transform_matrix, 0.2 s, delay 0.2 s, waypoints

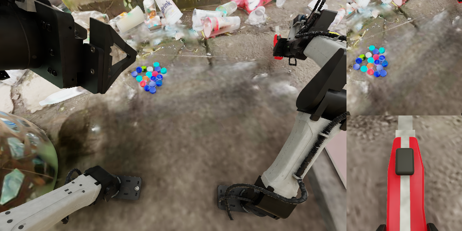R 624 -418 56, 71 -9 -70, -11 -99 1, 35. L 222 122 413, 68 -33 -66, -44 -90 0, 94. Camera 57 -2 557, 38 7 -92, 9 -100 -4
right matrix: 0.698 -0.112 0.707 0.624 -0.071 -0.994 -0.087 -0.418 0.713 0.010 -0.701 0.056; gripper: 0.035
left matrix: 0.589 -0.438 0.679 0.222 -0.288 -0.899 -0.330 0.122 0.755 -0.001 -0.655 0.413; gripper: 0.094

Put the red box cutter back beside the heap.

right matrix: 0.721 -0.089 0.687 0.621 -0.069 -0.996 -0.056 -0.412 0.689 -0.007 -0.725 0.002; gripper: 0.065
left matrix: 0.587 -0.440 0.680 0.222 -0.292 -0.898 -0.329 0.122 0.755 -0.006 -0.655 0.413
